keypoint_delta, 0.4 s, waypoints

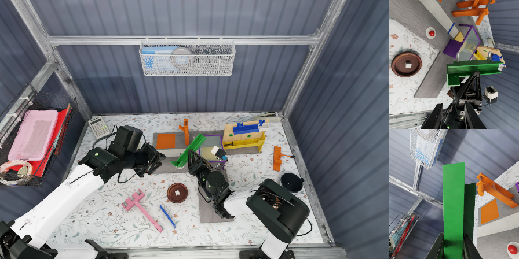R -15 721 462, -43 -5 90, 44 86 26, 19. L -127 664 398, 53 73 42, 52 -68 52, 25. Camera 925, -1 78 63, 100 1 0

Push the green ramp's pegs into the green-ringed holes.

R546491479551490518528461507 L497501500499503499493507494
